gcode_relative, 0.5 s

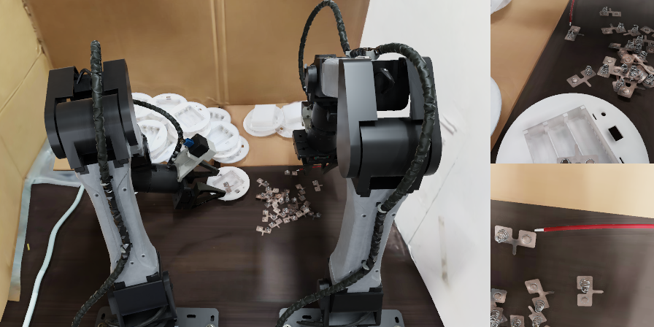R 307 -130 55, 5 4 -100, 14 -99 -3, 33. L 295 69 27, 25 -87 -42, -96 -27 -1, 55. Camera -255 -8 719, 66 2 -75, 1 -100 -1

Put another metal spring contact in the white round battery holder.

T1 G91 G1 X0.3 Y-0.1 Z-0.3 A0.0 B0.0 C0.0 S33.5
T2 G91 G1 X-0.1 Y-0.3 Z0.0 A0.0 B0.0 C0.0 S54.6
